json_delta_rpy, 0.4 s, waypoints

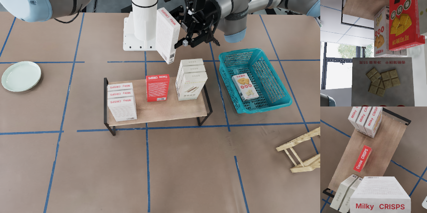R 428 83 486, 0 0 -100, -87 -49 0, 88. L 436 66 401, 48 -86 -17, 87 49 0, 76. Camera 849 -7 798, -41 8 -91, 7 100 5

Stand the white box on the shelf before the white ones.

{"right": {"position": {"x": 5.3, "y": -10.3, "z": -11.2}, "rotation": {"roll": 0.0, "pitch": 0.0, "yaw": -0.1}}, "left": {"position": {"x": 0.0, "y": 0.0, "z": -0.1}, "rotation": {"roll": 0.0, "pitch": 0.0, "yaw": -0.1}, "grip": 0.86}}
